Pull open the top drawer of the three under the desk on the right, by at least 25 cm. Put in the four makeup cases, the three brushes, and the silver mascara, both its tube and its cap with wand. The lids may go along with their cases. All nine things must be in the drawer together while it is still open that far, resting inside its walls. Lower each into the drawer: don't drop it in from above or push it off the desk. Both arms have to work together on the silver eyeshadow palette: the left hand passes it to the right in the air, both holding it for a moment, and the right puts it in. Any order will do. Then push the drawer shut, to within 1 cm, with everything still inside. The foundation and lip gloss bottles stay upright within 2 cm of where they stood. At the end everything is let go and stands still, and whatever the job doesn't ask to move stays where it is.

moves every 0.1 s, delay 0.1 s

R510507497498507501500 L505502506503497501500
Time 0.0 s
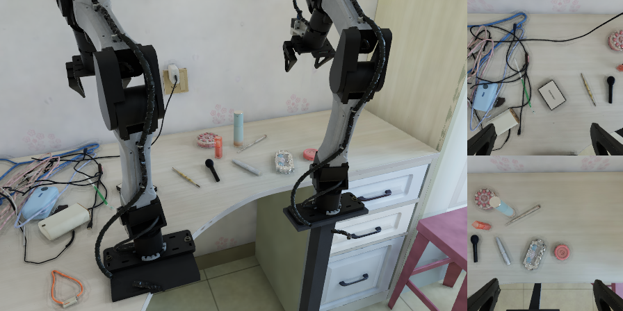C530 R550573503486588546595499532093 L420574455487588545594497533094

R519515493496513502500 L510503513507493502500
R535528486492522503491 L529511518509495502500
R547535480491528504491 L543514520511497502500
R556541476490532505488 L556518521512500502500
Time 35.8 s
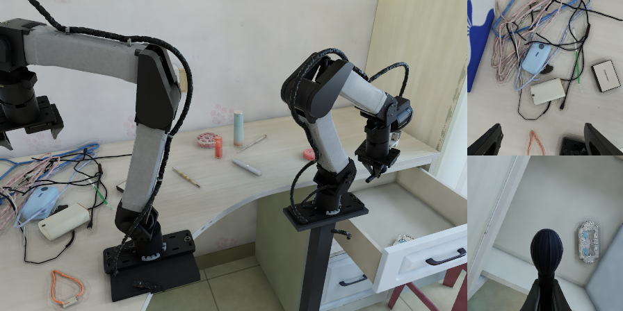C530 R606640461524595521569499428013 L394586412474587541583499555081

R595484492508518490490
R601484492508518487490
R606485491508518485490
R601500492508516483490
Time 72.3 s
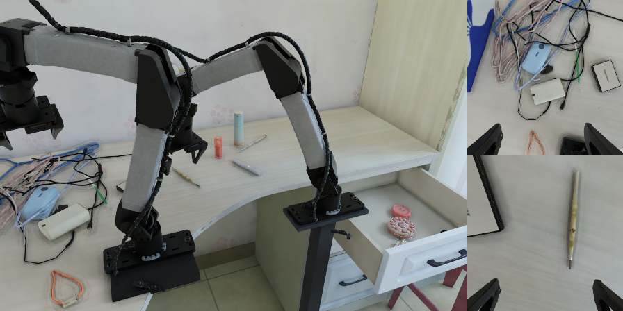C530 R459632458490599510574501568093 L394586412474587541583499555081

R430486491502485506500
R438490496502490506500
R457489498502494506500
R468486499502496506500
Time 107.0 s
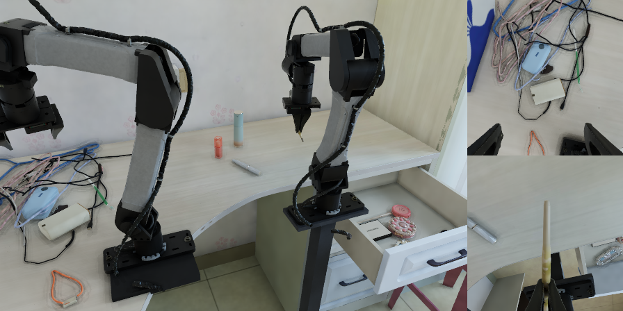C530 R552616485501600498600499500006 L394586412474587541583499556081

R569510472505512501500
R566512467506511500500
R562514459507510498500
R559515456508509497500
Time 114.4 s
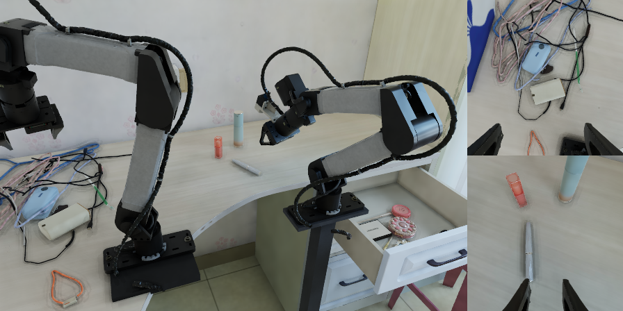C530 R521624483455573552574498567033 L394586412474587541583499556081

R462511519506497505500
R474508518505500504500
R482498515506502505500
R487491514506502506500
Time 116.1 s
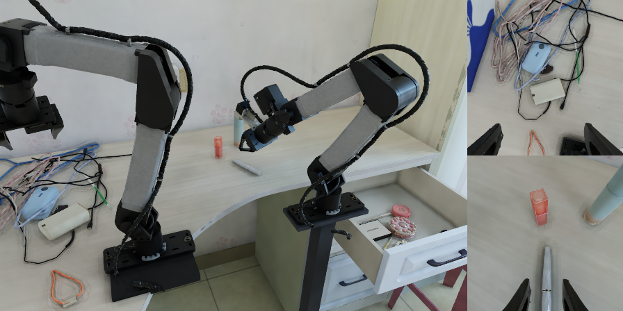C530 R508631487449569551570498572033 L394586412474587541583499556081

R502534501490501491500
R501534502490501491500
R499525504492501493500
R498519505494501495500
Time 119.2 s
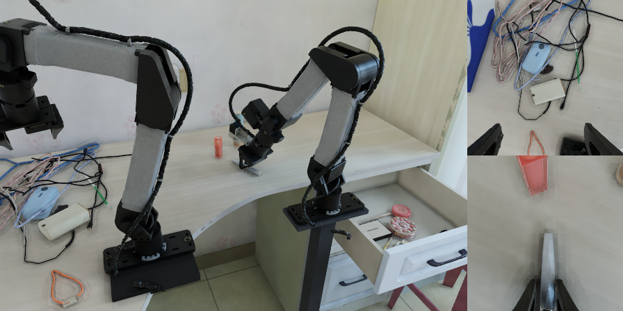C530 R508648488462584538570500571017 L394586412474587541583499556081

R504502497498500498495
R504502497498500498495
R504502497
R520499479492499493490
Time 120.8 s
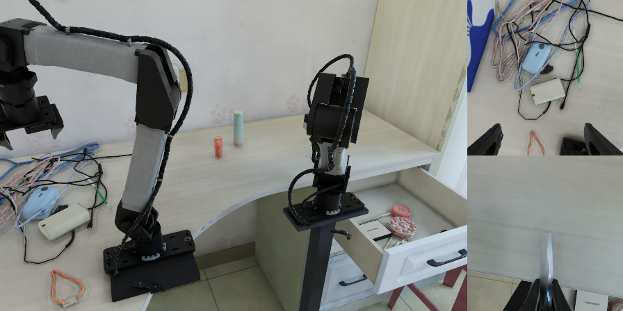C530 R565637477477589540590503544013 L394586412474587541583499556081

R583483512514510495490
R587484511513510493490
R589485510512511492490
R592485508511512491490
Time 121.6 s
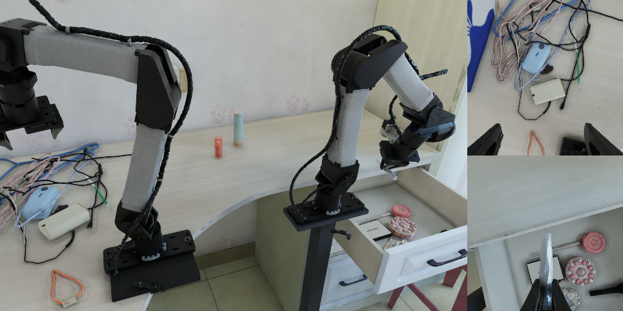C530 R617640472490588547600508505013 L394586412474587541583499556081

R607489505509516485490
R601505504508514484490
R594520504508513484490
R568541505507509487490
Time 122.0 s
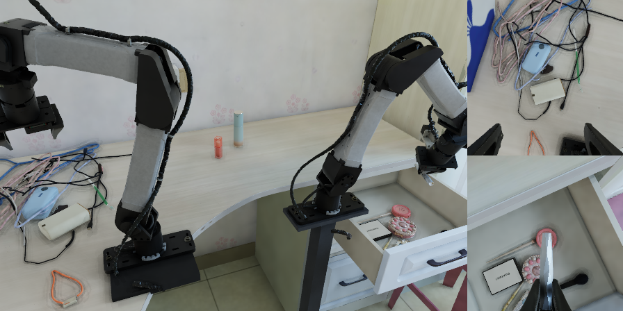C530 R645645471504587549599502490013 L394586412474587541583499556081

R549553506506506489490
R531557506505503491490
R521560506505502492490
R516551505504501493490
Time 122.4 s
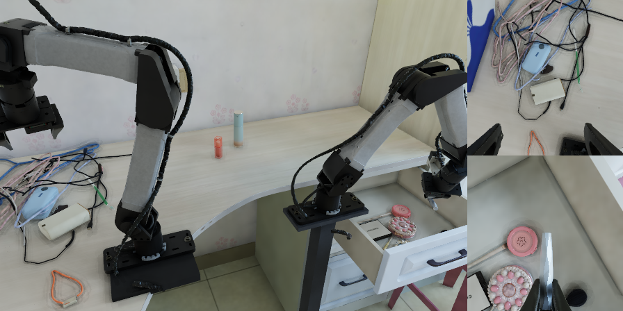C530 R652669471505587549599503484013 L394586412474587541583499556081

R517542505504501493490
R521525506505501491490
R524516506505501490490
R524509506505501491490
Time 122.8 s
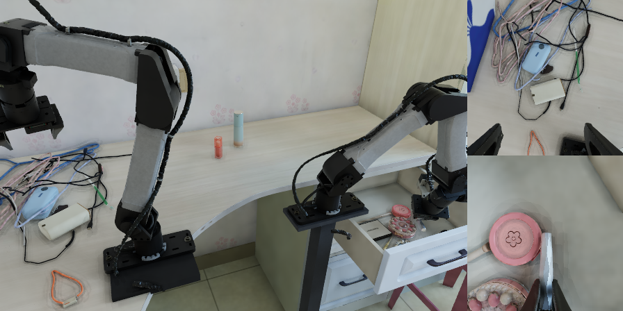C530 R649687470502587549599506484013 L394586412474587541583499556081

R522506506504501492490
R523499507504501492490
R522496506503501493490
R519496505503501494490
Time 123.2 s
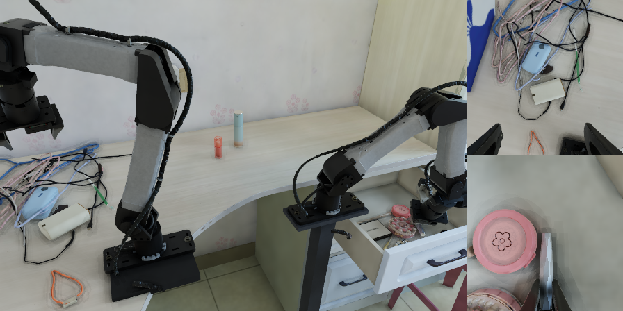C530 R650691470504586550599505484013 L394586412474587541583499556081

R518496504502501494490
R516496504502501494490
R516496504502501494490
R515496503502501495490
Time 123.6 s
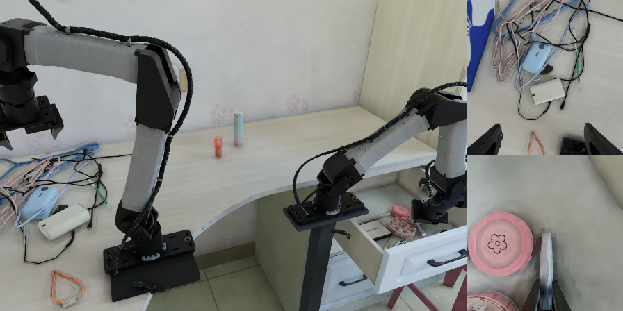C530 R651691471505586551599504484013 L394586412474587541583499556081

R511496502501500496490
R507496502
R503496501
R502496501
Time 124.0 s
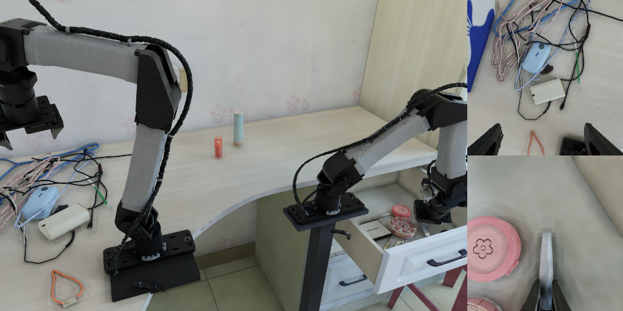C530 R654691471509585551599500483013 L394586412474587541583499556081

R501496501
R501497501
R501497501
R501497501
R501497501
R501497501
R501497501
R500497501
R500497501
R500497501
R501497501
R501497501501500500516
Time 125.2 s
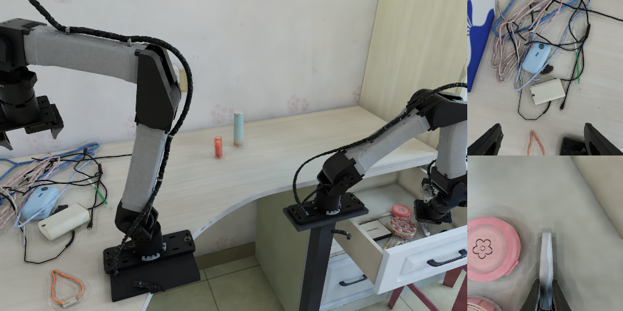C530 R654691471508585551599500483013 L394586412474587541583499556081

R501497501501500500516
R501497501501500500514
R502498501
hold
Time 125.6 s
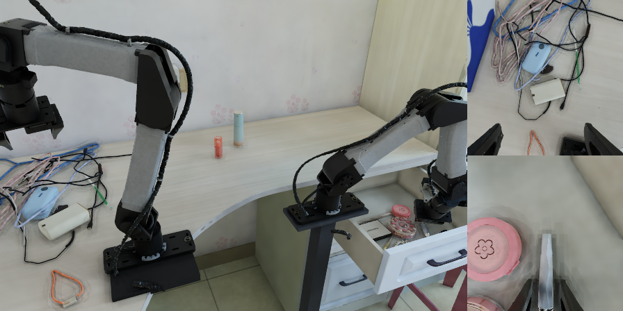C530 R654690471508585552599501483028 L394586412474587541583499556081

hold
R500488500
R500475499
R500452499
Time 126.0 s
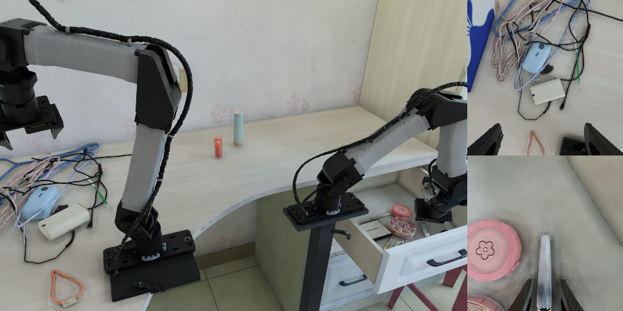C530 R655688472508585552599500483028 L394586412474587541583499556081

R497438499
R492429498
R487427497499500505500
R483435483496507511500
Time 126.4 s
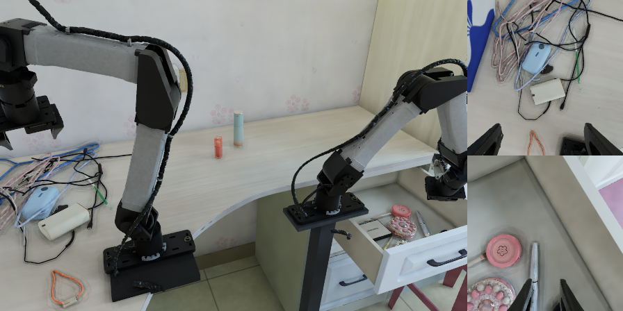C530 R658665472513584553598495483028 L394586412474587541583499556081

R483442469494514517500
R482467448491523525492
R479490433489530531492
R474508424489533537489
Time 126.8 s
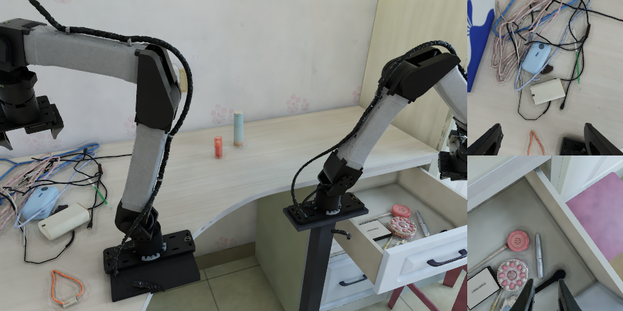C530 R658644464513586550595503470023 L394586412474587541583499556081

R471514423491534540494
R473515423495533541492
R471517424499533542494
R468517425504531543494
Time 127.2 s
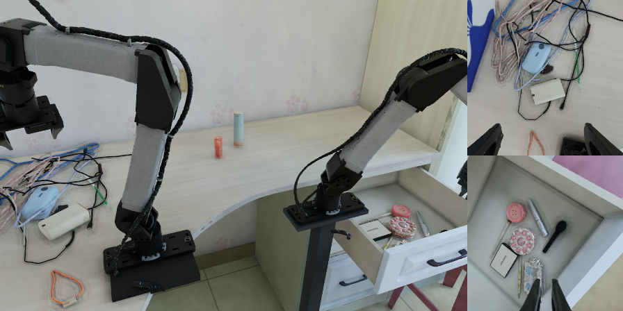C530 R657643438502590543574528438011 L394586412474587541583499556081

R466515427509529543500
R468532448515521538494
R468549469521513534500
R468558503524505528500
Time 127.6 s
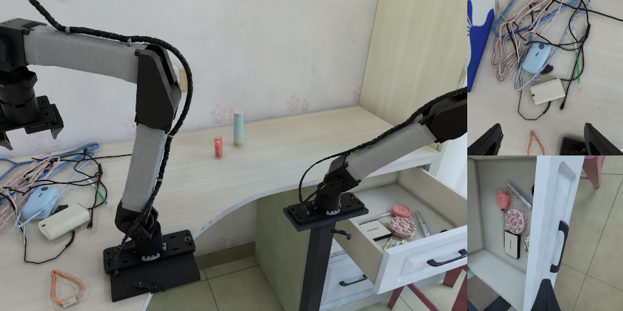C530 R654649412490585552538551423000 L394586412474587541583499556081

R472557524525500521500
R473535539520498514500
R478516543514498508500
R477505552509498505500
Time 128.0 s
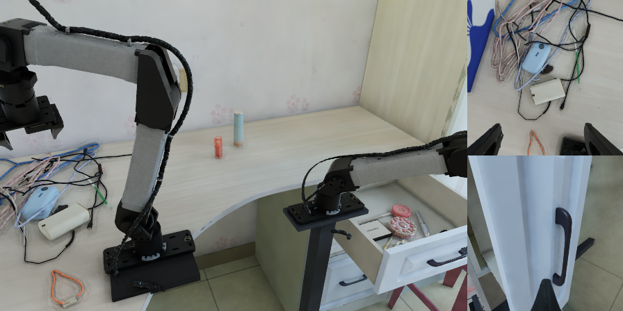C530 R647665415477570568523572434000 L394586412474587541583499556081

R477502556505498503500
R477497564503499502500
R473497575504500504500
R470497582506501506500
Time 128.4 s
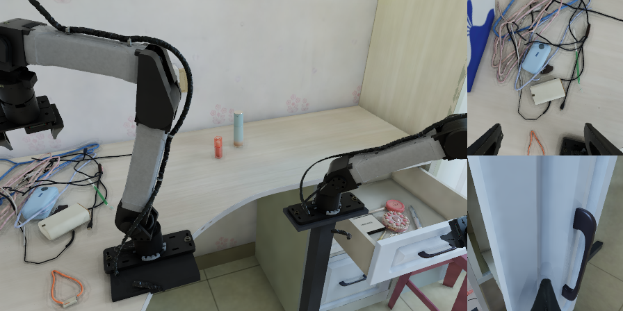C530 R641667430476570568527572436000 L394586412474587541583499556081

R470496584507503506500
R470496582507504507500
R471496579506505506500
R472496577505505506500
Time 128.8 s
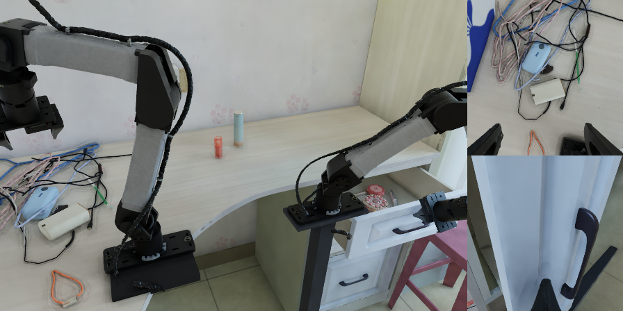C530 R633667453474569567529572437000 L394586412474587541583499556081

R473496575505506506500
R476497567506506506500
R479497558506506507500
R485497545506506506500
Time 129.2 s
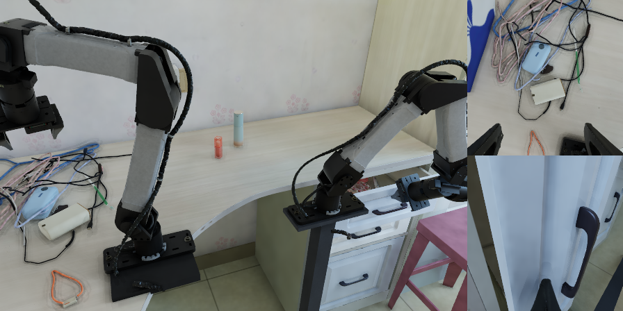C530 R625666474474569567529572437000 L394586412474587541583499556081

R488498534504505505500
R490498528504504504500
R491498526504503503500
R491498526504502502500
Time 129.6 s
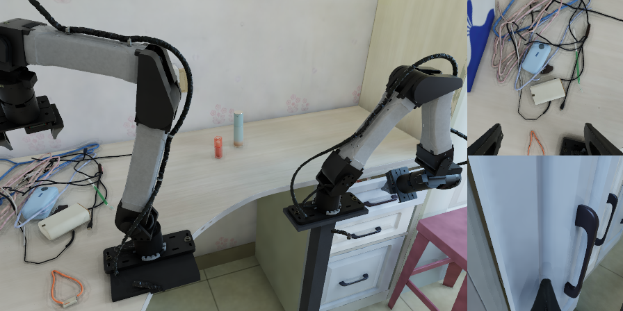C530 R621666483474568569524574437000 L394586412474587541583499556081

R491498525504501502500
R494498519504500501500
R496498513504500501500
R497498509504500501500
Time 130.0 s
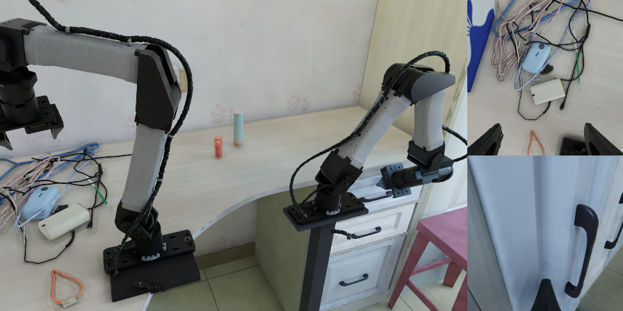C530 R620666488474567569522574437000 L394586412474587541583499556081

R497498507504500501500
R496498507504499500500
R496498507504499500500
R496498506503499500500
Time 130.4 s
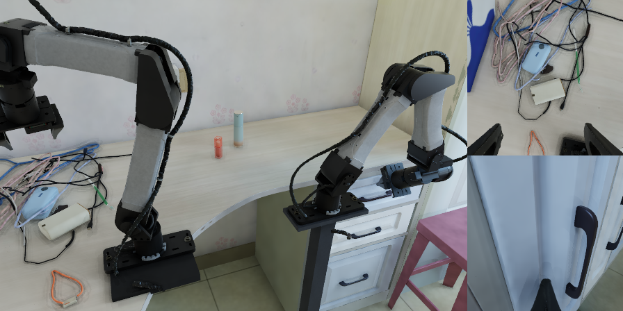C530 R620666489474567570522574437000 L394586412474587541583499556081

R497498505
R497499503
R498499502
R498499502
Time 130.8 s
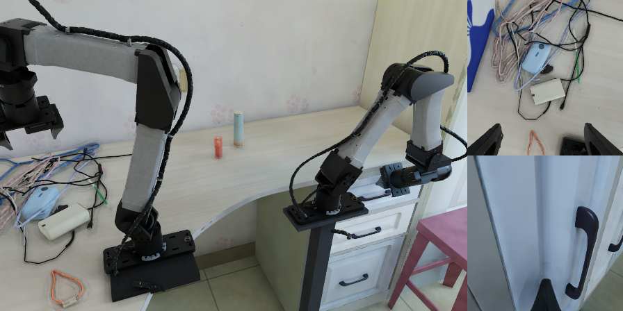C530 R620666490474566570522575438000 L394586412474587541583499556081

R498499502
R498499502
R498499502
R498499502
R498499502
R498499502
R498499502
R498499502
R501498492502499501514
R505497481502500501508
R511493463501499501517
R516493448497499500510
R517491441491499499522
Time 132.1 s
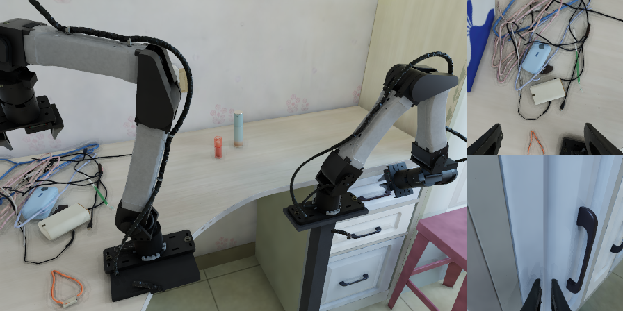C530 R622663486475562575522579442016 L394586412474587541583499556081

R507489444487497500515
R496491456485495501514
R494492464485494501507
R494498472487495502500
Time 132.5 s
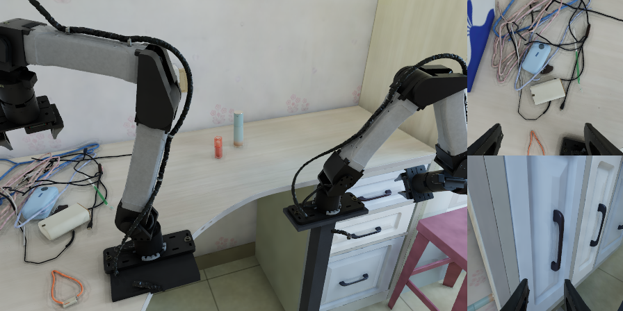C530 R629657474479564574523577440038 L394586412474587541583499556081

R494504477488497502500
R493507479489498502500
R494507481490498502500
R494507482490498502500
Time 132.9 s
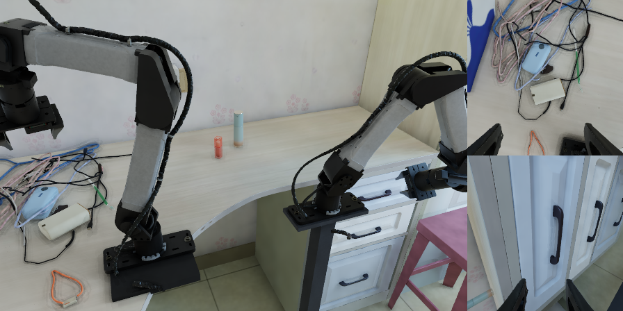C530 R628656473477565572525575439040 L394586412474587541583499556081

R494507482490498502500
R496507484491499502500
R497506488493499501500
R499504492495499500500
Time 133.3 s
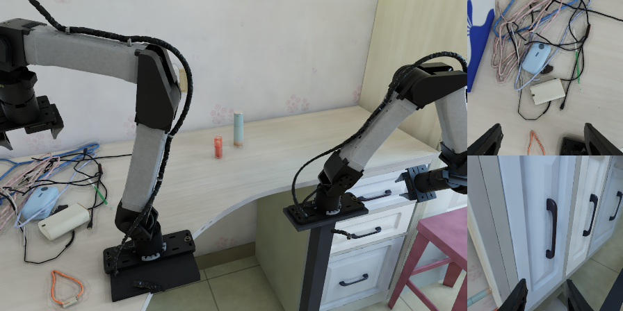C530 R627657470476568569523573436040 L394586412474587541583499556081

R501502496497499499500
R501501498
hold
hold
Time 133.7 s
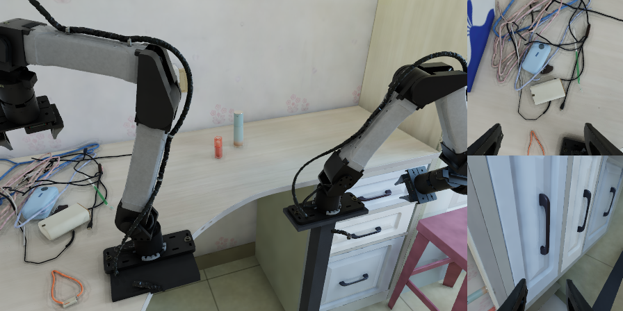C530 R627658468475571566524570433040 L394586412474587541583499556081

R502500501
R502500501
R502500501
hold
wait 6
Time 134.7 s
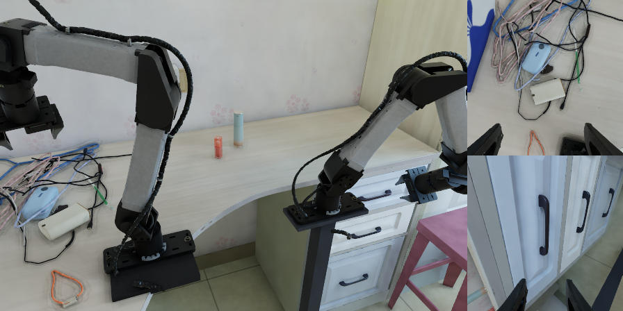C530 R627658468475571566525570433040 L394586412474587541583499556081

hold
hold
hold
hold
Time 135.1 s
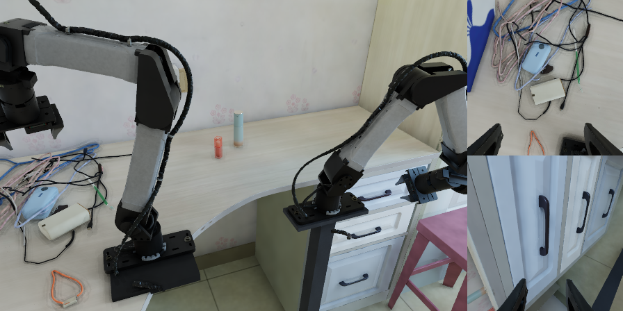C530 R627658468476571566525570433040 L394586412474587541583499556081

hold
hold
hold
hold
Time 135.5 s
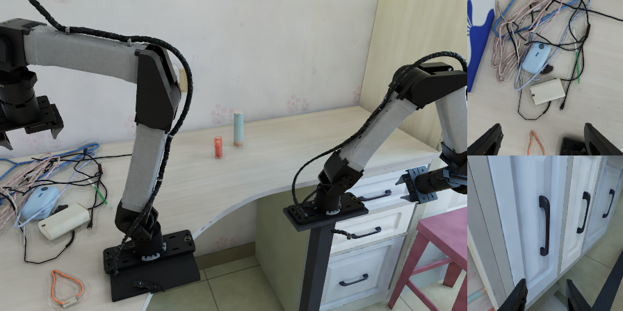C530 R627658468476571566525570434040 L394586412474587541583499556081

done
